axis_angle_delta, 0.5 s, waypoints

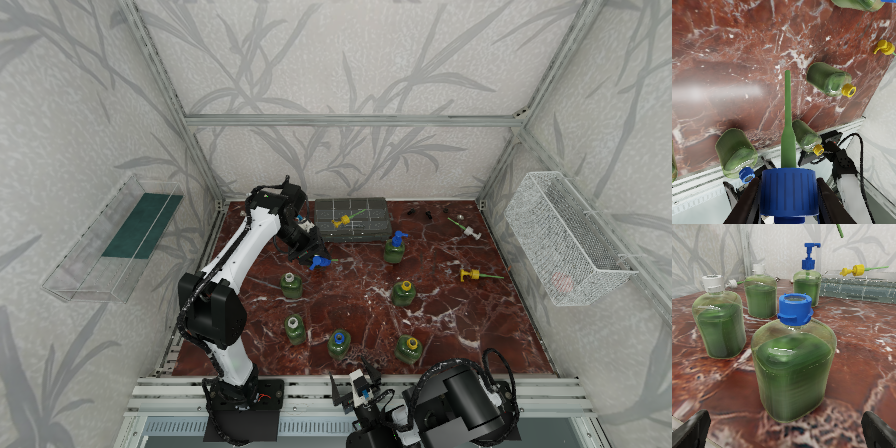R 59 33 54, 90 42 -9, 42 -91 0, 92. L 294 100 232, -9 -59 -80, 24 -80 56, 32. Camera -115 56 886, 64 1 -77, 1 -100 -1

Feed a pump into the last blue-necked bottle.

right position: 0.0 -0.1 0.0; rotation: -0.62 0.76 0.19 0.3; gripper: 9.2
left position: -7.0 -1.0 2.0; rotation: 0.31 0.69 0.65 19.1; gripper: 0.0
